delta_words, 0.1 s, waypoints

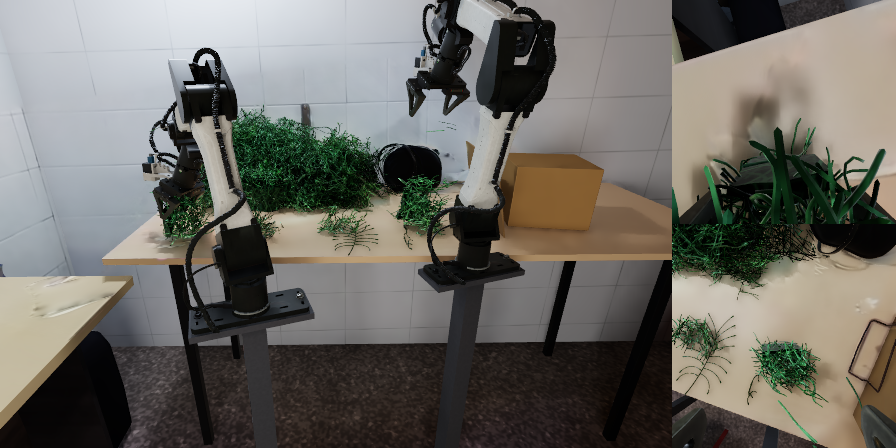R 231 101 984, -17 88 43, 94 1 35, 94. L -430 344 946, -45 89 9, 27 4 96, 78. Camera 471, 0 38 93, 100 1 0

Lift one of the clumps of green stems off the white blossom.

L left 2 up 25 away 5 tipaway 2 cw 1 tipleft 1 close 6
